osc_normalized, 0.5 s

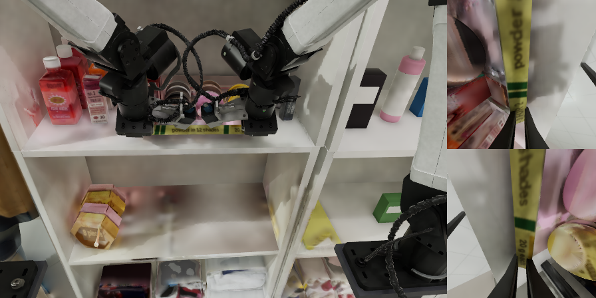R 345 -133 385, 47 -4 -88, 88 -1 47, 12. L 346 113 388, 49 5 -87, -87 2 -49, 13. Camera -230 13 769, 79 -11 -60, -10 -99 5

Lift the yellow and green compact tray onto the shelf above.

[0.003, 0.000, 0.004, -0.004, 0.000, 0.005, 1.00, 0.000, 0.000, 0.000, 0.000, 0.000, 0.000, 1.00]
